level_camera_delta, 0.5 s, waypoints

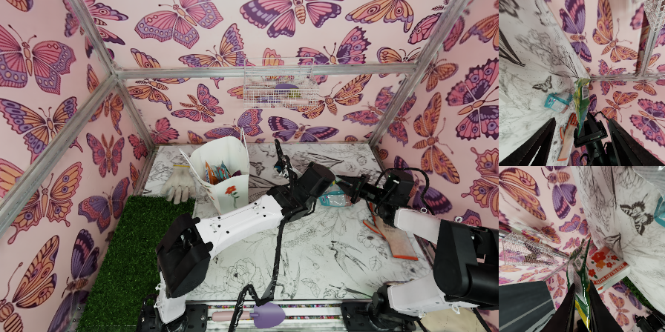R 316 628 452, -70 23 68, -25 81 -53, 18. L 199 553 410, 41 46 79, 44 -86 27, 73. Camera 798, -1 77 64, 100 1 0

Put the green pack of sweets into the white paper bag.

R502495504505499499495 L515514521500502500501
